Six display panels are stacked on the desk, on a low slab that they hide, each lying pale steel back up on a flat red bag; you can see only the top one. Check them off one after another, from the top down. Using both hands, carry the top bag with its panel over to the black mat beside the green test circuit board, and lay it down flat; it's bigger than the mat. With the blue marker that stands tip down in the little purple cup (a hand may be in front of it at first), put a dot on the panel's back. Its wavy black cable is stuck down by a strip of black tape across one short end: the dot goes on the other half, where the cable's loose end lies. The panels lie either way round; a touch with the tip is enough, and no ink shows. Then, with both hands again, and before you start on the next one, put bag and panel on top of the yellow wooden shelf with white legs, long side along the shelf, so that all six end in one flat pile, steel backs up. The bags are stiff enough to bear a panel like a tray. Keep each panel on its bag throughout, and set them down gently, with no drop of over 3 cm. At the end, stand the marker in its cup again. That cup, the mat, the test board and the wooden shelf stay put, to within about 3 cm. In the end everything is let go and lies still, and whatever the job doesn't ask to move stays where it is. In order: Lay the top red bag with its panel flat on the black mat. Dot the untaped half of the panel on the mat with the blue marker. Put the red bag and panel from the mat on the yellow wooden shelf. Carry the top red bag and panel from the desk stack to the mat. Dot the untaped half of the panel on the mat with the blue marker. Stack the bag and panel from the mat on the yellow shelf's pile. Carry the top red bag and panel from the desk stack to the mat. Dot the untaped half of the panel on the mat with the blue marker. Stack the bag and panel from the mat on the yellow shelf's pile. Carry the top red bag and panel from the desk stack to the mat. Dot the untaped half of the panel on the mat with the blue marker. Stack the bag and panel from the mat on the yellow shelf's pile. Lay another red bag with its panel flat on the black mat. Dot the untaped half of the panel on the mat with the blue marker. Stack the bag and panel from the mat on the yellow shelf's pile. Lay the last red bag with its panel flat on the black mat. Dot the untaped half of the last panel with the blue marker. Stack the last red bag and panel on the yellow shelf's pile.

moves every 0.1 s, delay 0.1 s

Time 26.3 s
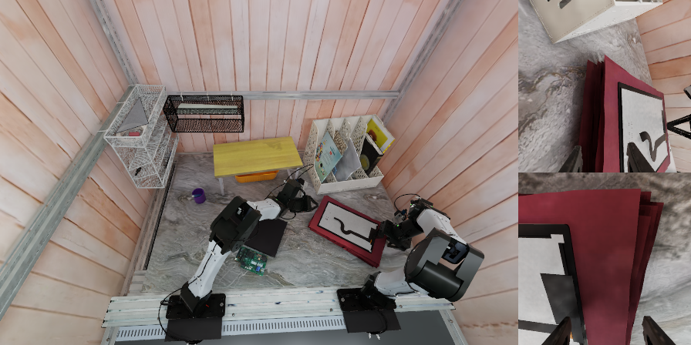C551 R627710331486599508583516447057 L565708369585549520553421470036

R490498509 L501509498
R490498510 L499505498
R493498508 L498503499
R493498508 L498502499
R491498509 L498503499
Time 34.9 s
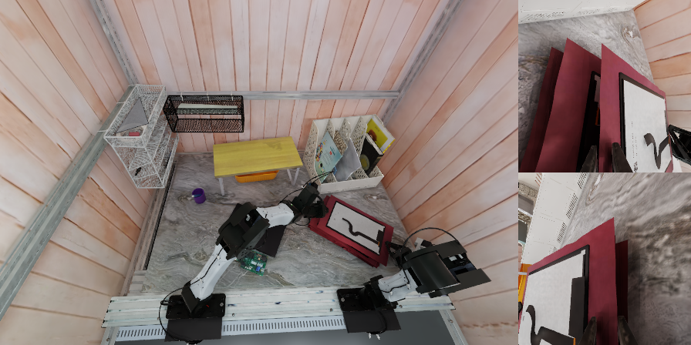C551 R634712330484548587553578467017 L577706362581554524559426468012

R499499501 L500502497
R499499501 L500502497
R499499501 L500502497
R499499501 L500502497
L500502497
L500502497
L500502497
R500491501 L498505497497501497500
R501483500501500499500 L497508496494501494500
R495472500501502502500 L492496499495500493500
R488465500500503505500 L488480503497499493500
R477469506499501507500 L477474506498496495500
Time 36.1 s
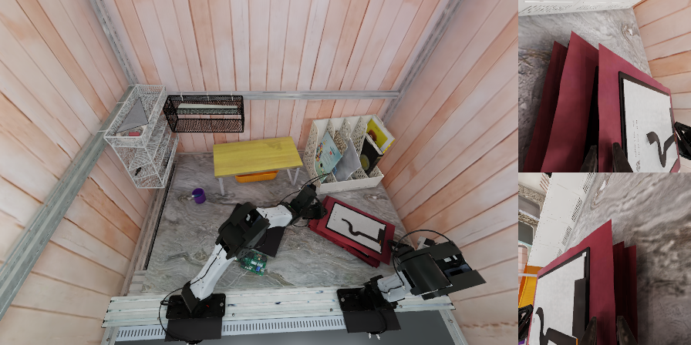C551 R634706330486547587553578466015 L575708361583551522556423470013

R469476513498497510507 L467467509499492497500
R467488518497494509500 L461467510501490497500
R469499519496494507500 L463471511502489497500
R473506520496495504507 L465476510503488496500
R477508521496496501500 L468477510503488496500
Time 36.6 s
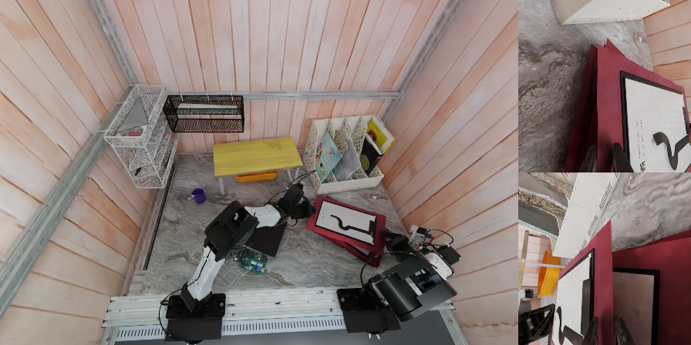C551 R621699337473547584550582471013 L559706362579554529560423479013

R479507523497496498500 L469474510504488494500
R481505525499496496507 L469469511505489493500
R480503527501495495500 L468467511506489493500
R480501529502496493500 L468466512507490492500
R479499530503496492500 L468465512508490492500
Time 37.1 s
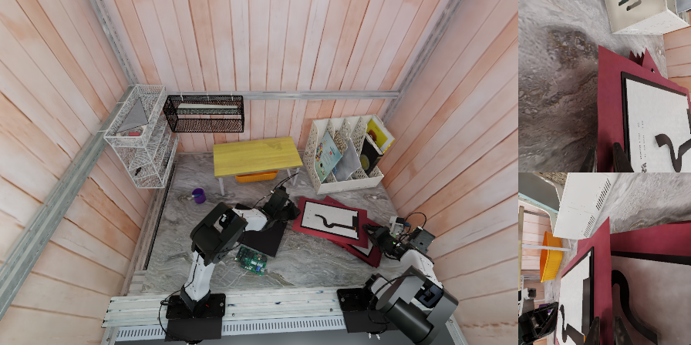C551 R607702345461550577550582473011 L543709362573558537565425489014

R479498531504497491500 L468463513509491491500
R479497531506498491500 L468462513510492491500
R479496531507500491500 L468461513510494491500
R479494530509502490500 L468460513511496490500
R478492529510503490500 L469458513512497490500
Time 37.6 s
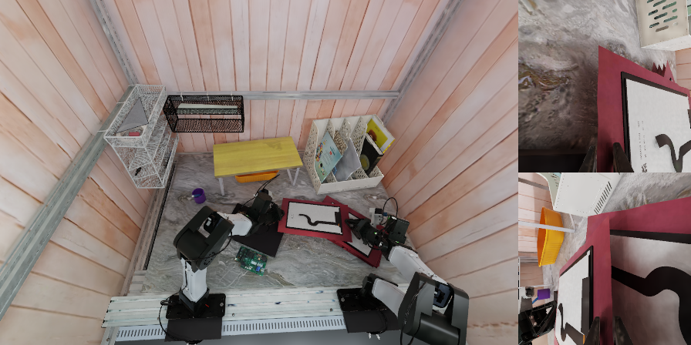C551 R591704351452553570553581476011 L525711361567560543567426498014

R479490528512505490500 L470457513513499490500
R480489527513507490500 L470456513513501489500
R481487524514509490500 L472454513514503489500
R482485522514510490500 L473454513515504489500
R484484520515512491500 L475453512515505489500
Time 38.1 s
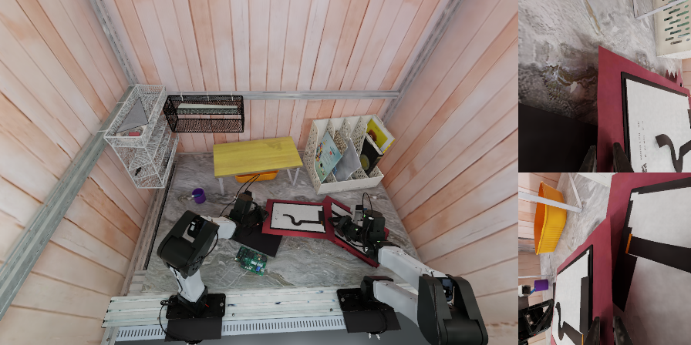C551 R574705352449554567556580478011 L508712360565560546567426501014

R485485518515514491500 L477453511515507489500
R487485515515515492500 L478454510514508489500
R488485513515516493500 L480455510514508489500
R489486511514517494500 L481455508514509489500
R490486509514517494500 L482456507513509489500
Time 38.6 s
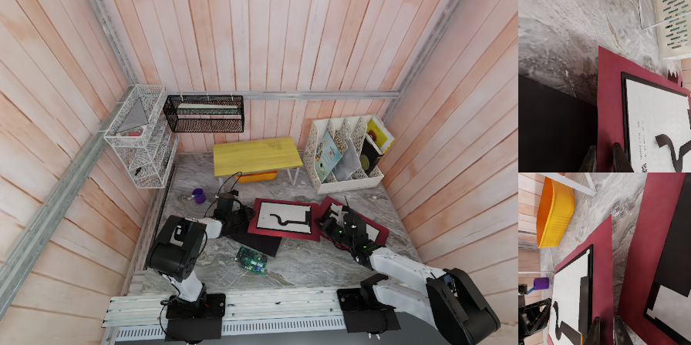C551 R560705350453553570558579479011 L495711360567558545567426496014

R490486507513517495500 L482457506513510489500
R491486506513518495500 L483457506513510489500
R490486505513518496500 L483457505513511489500
R489484506512519497500 L482457506513511490500
R487482505512519497500 L482456507514512490500
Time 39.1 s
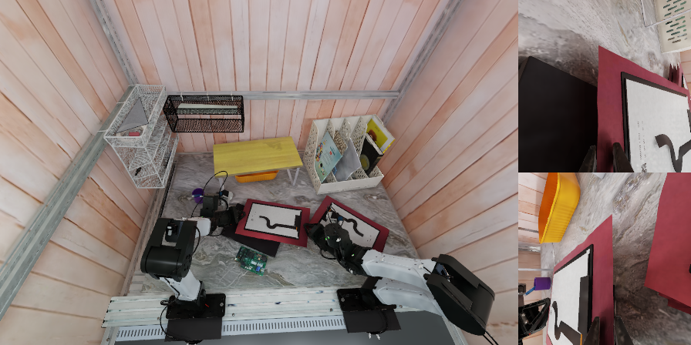C551 R548705344458552574557579477012 L484711359571557542566426491014

R486481504512520498500 L481455509515513490500
R485483501512519498500 L481457508514513491500
R483485498510518499500 L481462506512513491500
R484489497509516498500 L482468503509512491500
R485492497508515497500 L483474501507511491500
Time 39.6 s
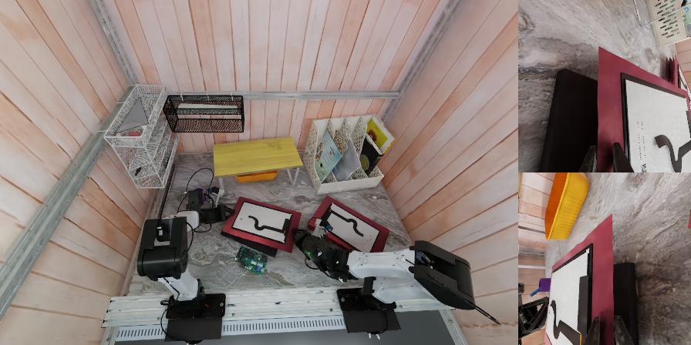C551 R535703338465550579555579475012 L473708360574555538565427480014

R494492502508513497500 L490475500506508491500
R499498505508510496500 L495481499503505490500
R503503506508508495500 L498486499501502489500
R503506507508506494500 L498489500499501489500
R503504508509505493500 L498487501499500488500
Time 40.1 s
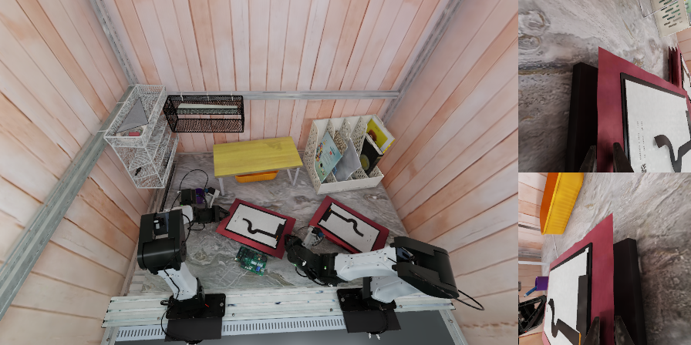C551 R530708334468552579555579471012 L469711359576556533564427477013

R503499509510505493500 L499483502499499488500
R504497511510505494500 L500482503500499488500
R505497512510505495500 L501482504500499488500
R505497512510505495500 L502483505501499488500
R506498512510505495500 L503483505501499488500
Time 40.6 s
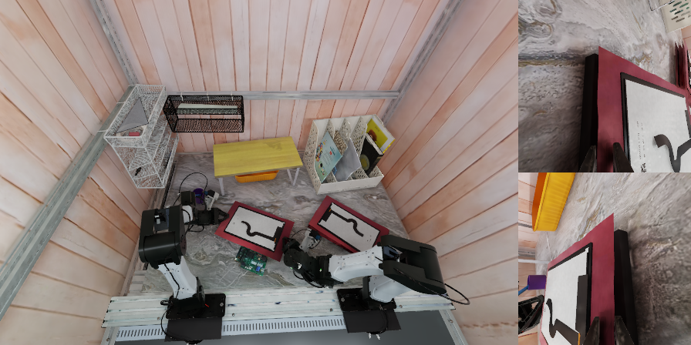C551 R529712333469553579556578470012 L468715358576557532564427478013

R506498512511505496500 L503483505501499488500
R506496512511504496500 L503481504501499488500
R507493511510504496500 L503479503501498488500
R507491511510504496500 L503477503501498487500
R507490511510504496500 L503477502501498487500
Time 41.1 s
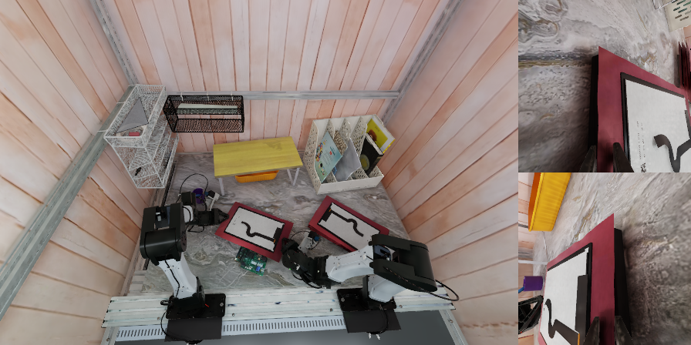C551 R529714333469552579556578470012 L467717359576557532565427477013

R507490511510504496500 L504477501500498487500
R507490511510504496500 L504477501500498487500
R507491510509504496500 L504478501500499488500
R507492509508504496500 L504481500500499490500
R507494507506503497500 L505484499499500492500
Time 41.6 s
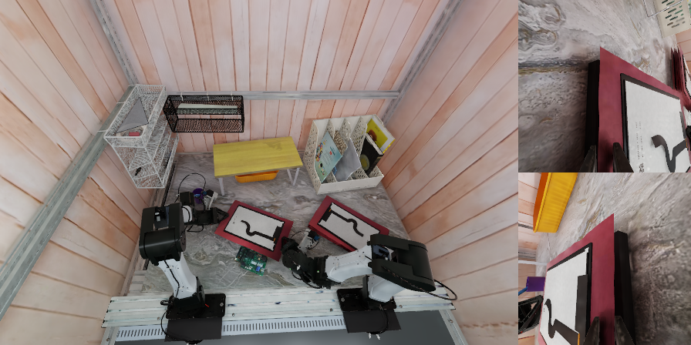C551 R528712334470549582556578474012 L467714360578552535561424477013

R507496506504504497500 L505487498499501494500
R507498504503503498500 L505491497499501496500
R505500503501503498500 L504494496499502497500
R504501502 L504496497
R503501501 L503498497
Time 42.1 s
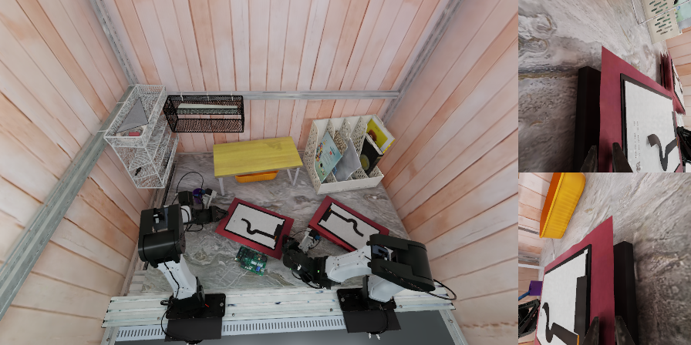C551 R530711336473546585557578476013 L468711360580549535558421477012

L502500498
L502500499
R498500500
R497500500
R497499500
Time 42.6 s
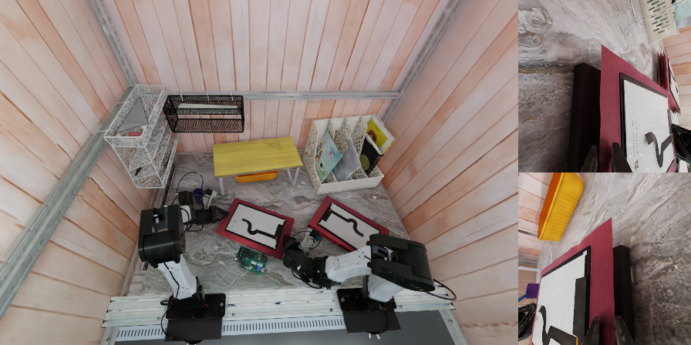C551 R531711336474546585558578476013 L468711359581548534556420479012

R497499500
R497499500
R497499500
R497505500 L500506502
R498511501500500501500 L499511502
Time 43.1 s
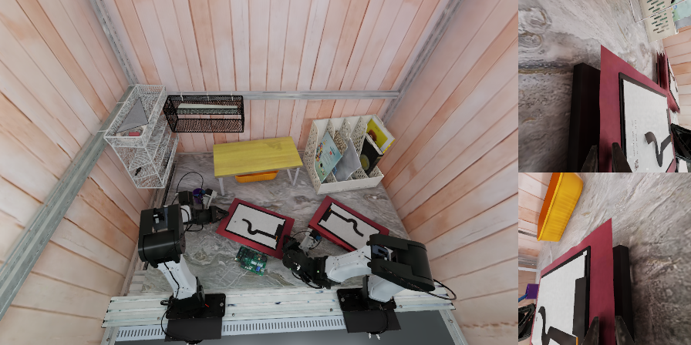C551 R531712336474546585558578475013 L468711359581548534556420478012

R498516501 L498516503
R498519500500500500500 L498521502
R497518500 L497523501498501500500
R497517500 L497522501
R497510499500499501514 L497517500498500500515
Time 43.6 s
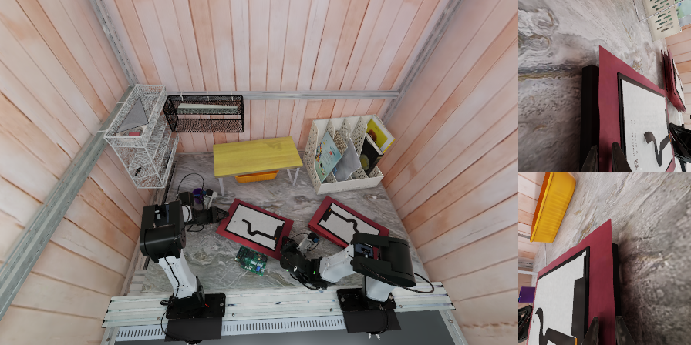C551 R530718336476546586557578474013 L468716361581548533557421476012

R497505499500499501513 L498512499498499500515
R497498500501499503507 L495512500498498502508
L489517503498496506500
R501499500501501503500 L487520503497496508500
R501498500501501503500 L487520504497495509500
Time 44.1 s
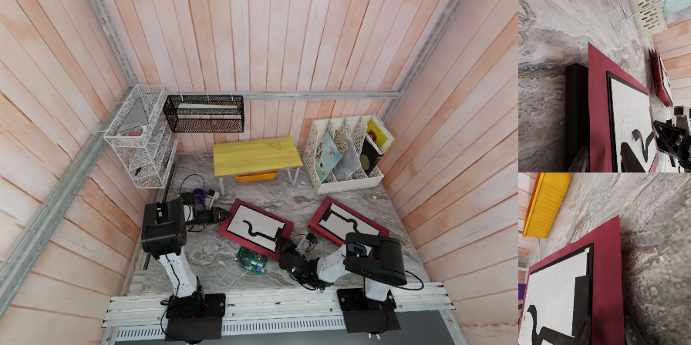C551 R529720336476547585560576475025 L471713360586541530549417473026

R503499499500499504500 L484521505500496510500
R505499498500497503500 L482519507504498511500
R504499498499497503500 L474515510500495516500
R504499498 L464510514496492520500
R504499499 L459497516495490525500
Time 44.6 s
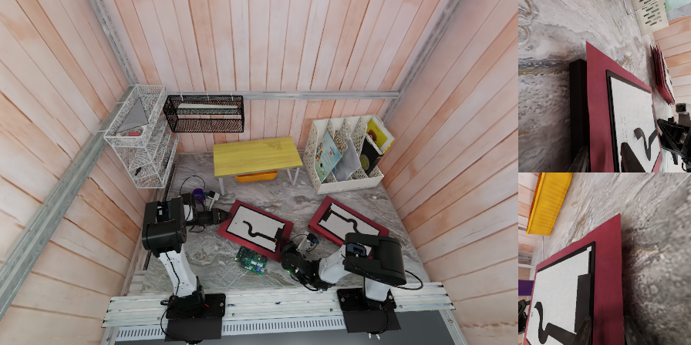C551 R529720336472546584558578476025 L469715360585544530552418474026

R505499499 L459483515496490529500
R505499499 L468483510497492526500
R505499499 L468480508497492527506
R504500500 L466482505494491528506
R504500501 L468486504494491526500
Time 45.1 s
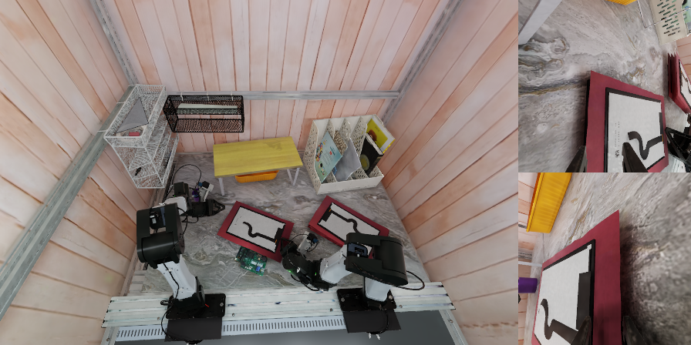C551 R529720335470547583558578476025 L461705364573560533567429479031

R504500501 L464480506495491529500
R504500501 L460478506495490531500
R504499501 L463482505495491529500
R503500501 L455486506495491531500
R502500501 L447493508494490534500
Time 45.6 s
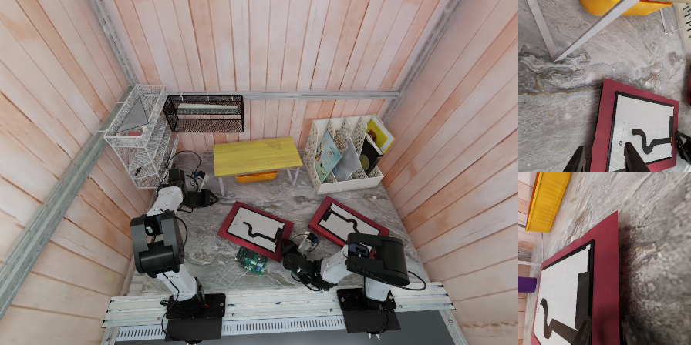C551 R530720335470547583558578476025 L454694368557574535582445484031

R502499501 L440497511493489536500
R502499501 L440502512494490535500
R502500501 L444508509493490531500
L449514506493491528500
L453513505494492525500
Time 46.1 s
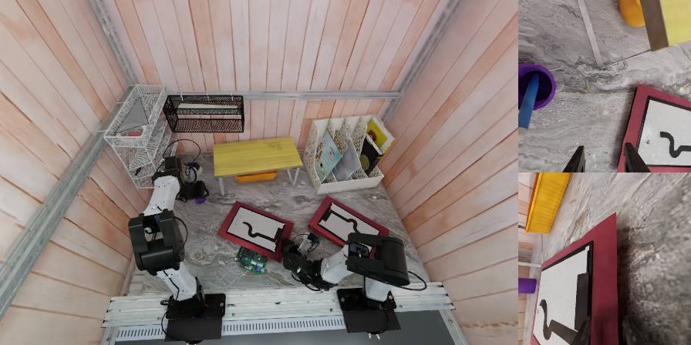C551 R530720335471547583558578476025 L443692372535588533594466492031

L456510506496493522500
L458507507497493520500
L462505506498493518500
L464506506499493517500
L465507506499493516500
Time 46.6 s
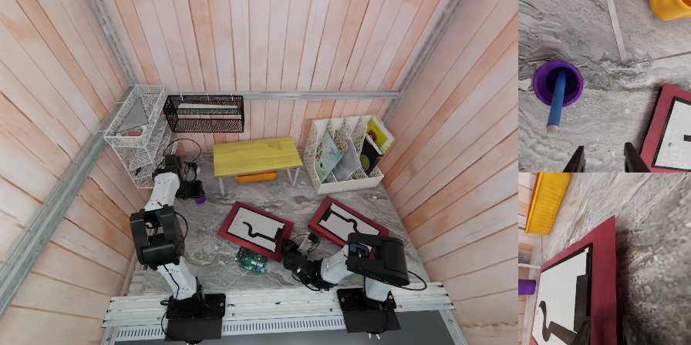C551 R530720335472547584558578476025 L438694373526591531597475494031

L465508508499494515500
L464508509500494515500
L465506510501494514500
L467503508501493514500
L469501507501494514500
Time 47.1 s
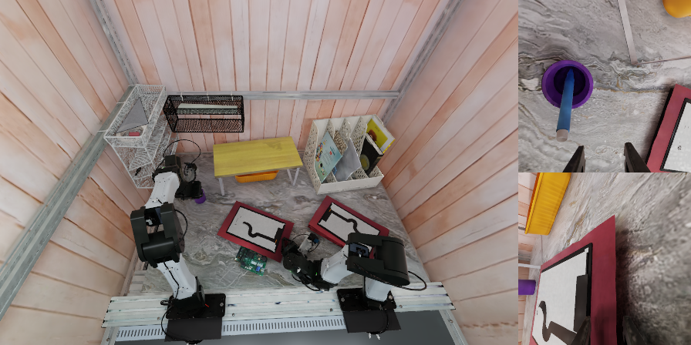C551 R530720335472547584558578476025 L436696374524592530597476495031

L470501507501494513500
L471501506501494513500
L471501506501494513500
L474501505501494512500
L479501503500496510500
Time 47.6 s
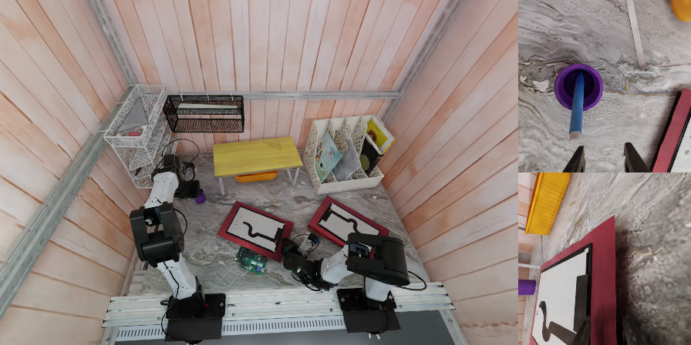C551 R530720335472547584558578476025 L433696375519593532598481497031

L485502501499497508500
L489502499499497506500
L493502498499498504500
L497501498
L499501498
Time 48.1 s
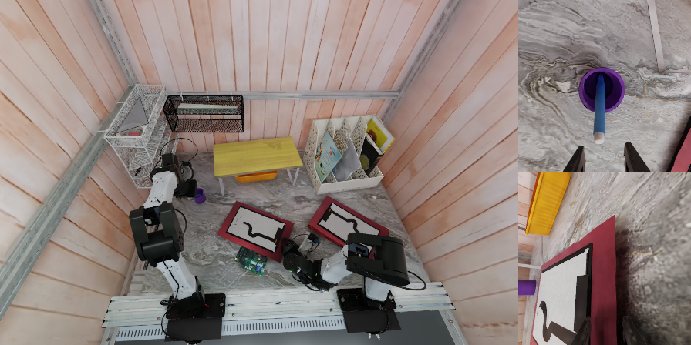C551 R530720335472547584558578476025 L429696376511594532599488499031

L501501498
L502501498
L502501498
L502501498
L502501498
L502501498
L502500499
hold
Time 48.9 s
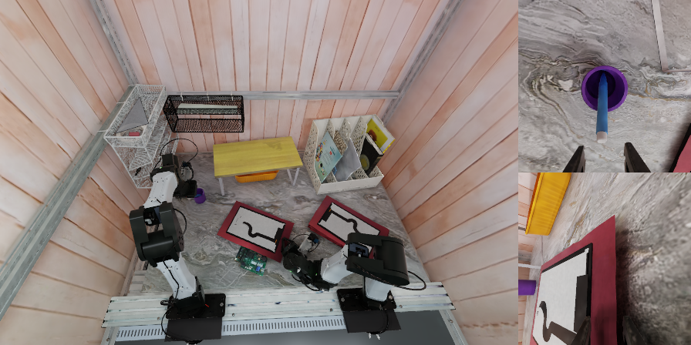C551 R530720335472547584558578476025 L428697375511594531599489499031

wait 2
L502506502
L502513504499501499500
L502520507
L503526510
L503527510
L503525510500501499500
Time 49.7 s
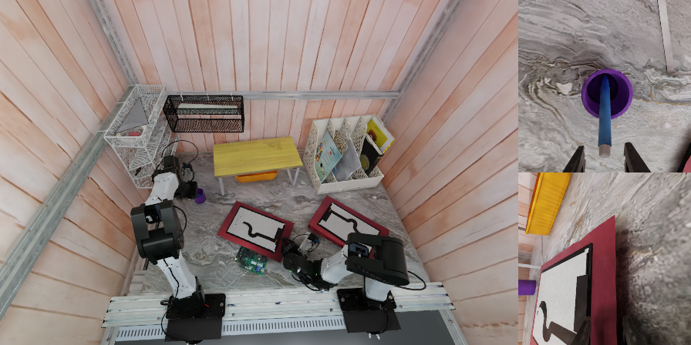C551 R530720335472547584558578476025 L428702377511595530599488500031

L502516509
L502509507
L503506505
L503505503
L504506502500501499494
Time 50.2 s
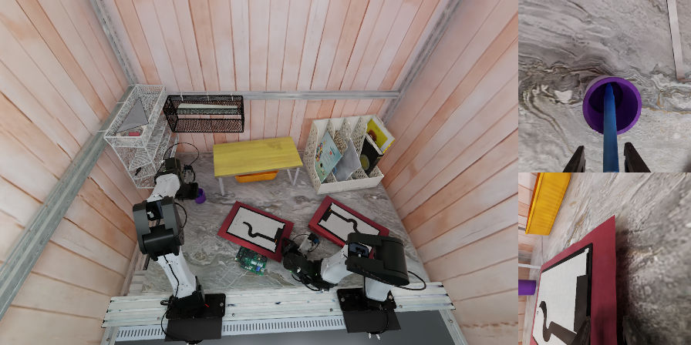C551 R530720335472547584558578476025 L428705379511594532599488500031

L504506501499501499494
L503506501499501499488
L503504500499501499488
L502502500500501500488
L501499501500501500491
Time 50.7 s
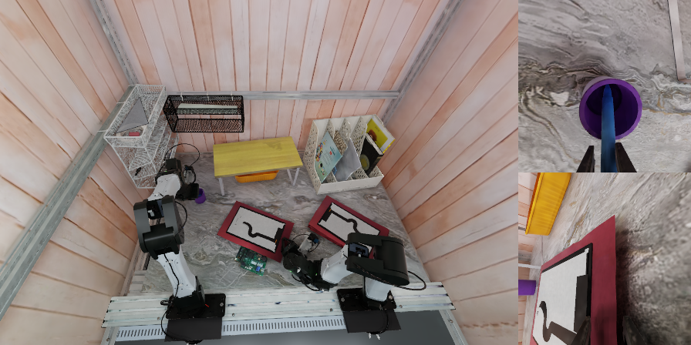C551 R530720335472547584558578476025 L428707379512594531599487500012

L500499500500500500493
L500499500500500500494
L500499500500500500495
L499499500500500500495
L499488498501500500504
L498478497
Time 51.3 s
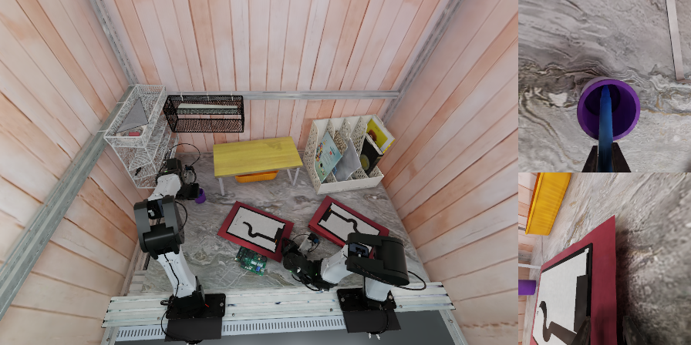C551 R530720335472547584558578476025 L429707379513594531599487499010

L498464493
L498450492
L496441489503498502500
L494437486502495503500
L506454477499495503500
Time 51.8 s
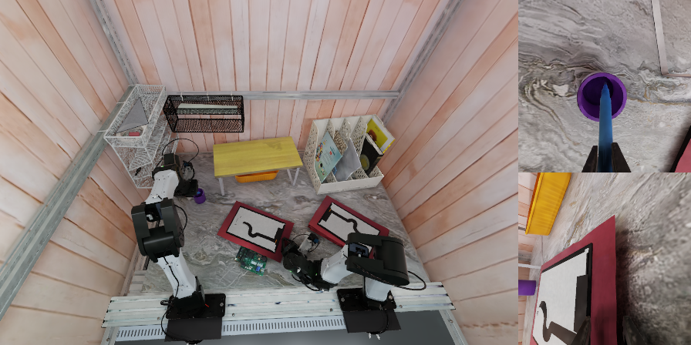C551 R530720335472547584558578476025 L429694377513594531599487500010

L517472470496494504500
L525486465493494504500
L532494465492495504500
L531496467493494504500
L529496468495493505500
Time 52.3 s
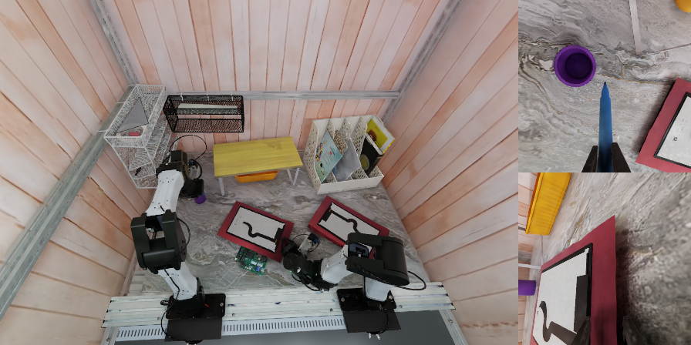C551 R530720335472547584558578476025 L441689367510596524599489503010

L519494476497494504500
L518493477497494504500
L521494477497494504500
L526496472496494505500
L522495476497495504500
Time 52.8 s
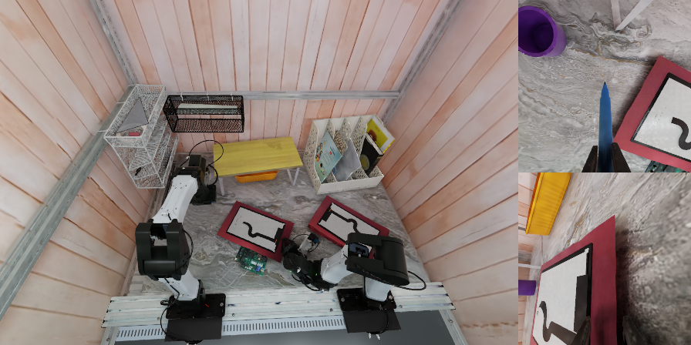C551 R530720335472547584558578476025 L454690359508598519599491505010

L520494476497494504500
L520495475497494505500
L524496471496494505500
L519495476497495504500
L516495476497495504500
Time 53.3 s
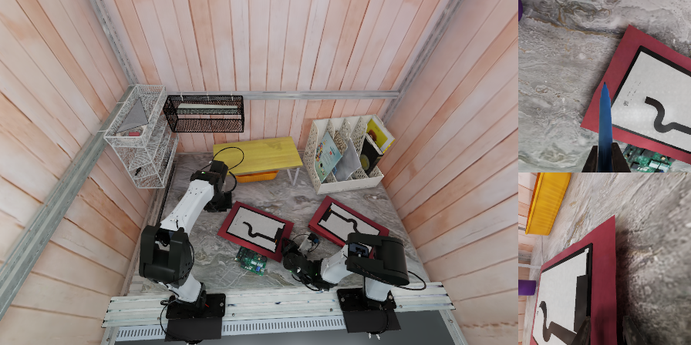C551 R530720335472547584558578476025 L469690351507599513600493505010

L518496475496496505500
L523497471495498505500
L515496477497498505500
L507503481497498505500
L502508484498498505500
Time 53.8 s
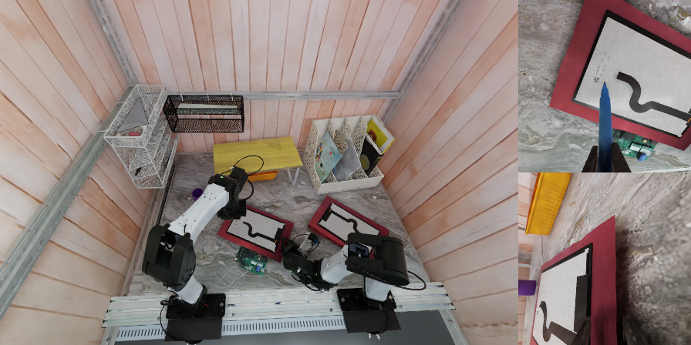C551 R530720335472547584558578476025 L479691344505600507600494504010

L503512484498500505500
L502508488499500504500
L499507495501499503500
L497508499502498503500
L496511499502499503500
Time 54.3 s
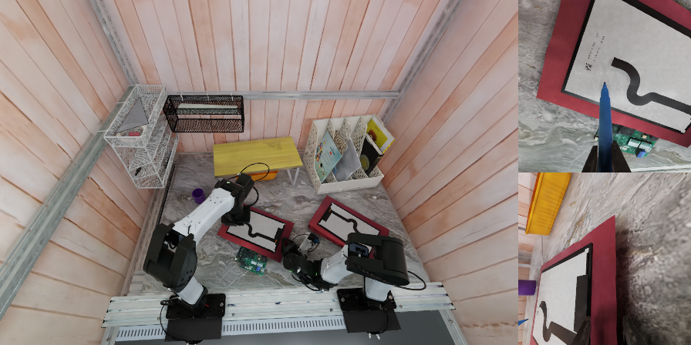C551 R530720335472547584558578476025 L482695340503600503600496503010

L496508499502499503500
L496507501502499503500
L496507501502499503500
L496508501502499503500
L496510500502499503500
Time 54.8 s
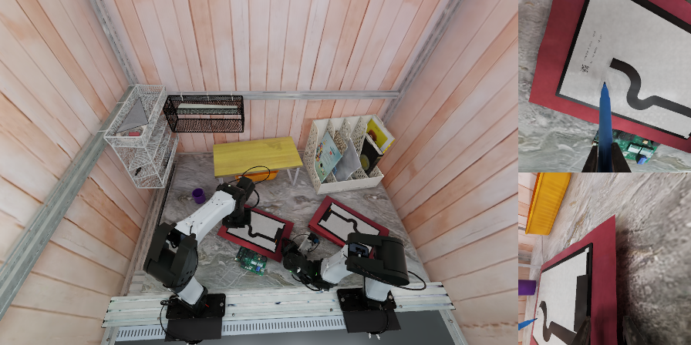C551 R530720335472547584558578476025 L483699339504600504600496503010

L496507500502499503500
L495506500501499503500
L495506499501499503500
L495506500501499503500
L495506500501499503500
L495505500501499503500
L495505500501499503500
L495505500501499503500
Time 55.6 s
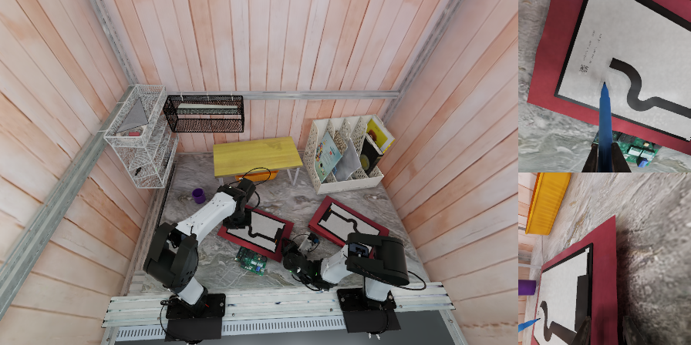C551 R530720335472547584558578476025 L483699339503600504600497503010

L495505500500499503500
L495505500500499503500
L494505500500499503500
L495505500500499503500
L495505500500499503500
L495505500500499503500
L493495503501500503500
L492486506501501502500
L487471511502504502500
L484458514502507501500
L473461519501507501500
L463472518499506501500
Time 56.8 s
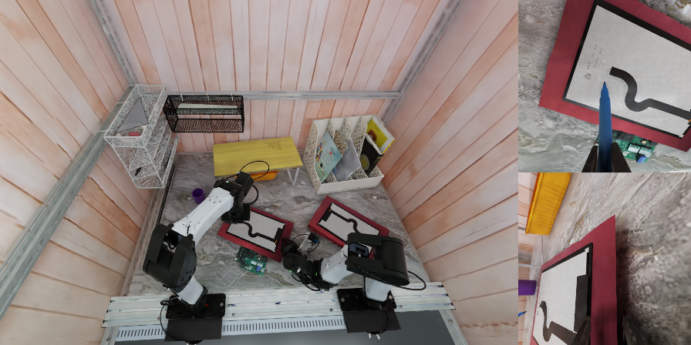C551 R530720335472547584558578476025 L480690345505599509600495500011

L462484513497505502500
L463490514497505501500
L466491518499506499500
L465490522501505498500
L464490525502504498500
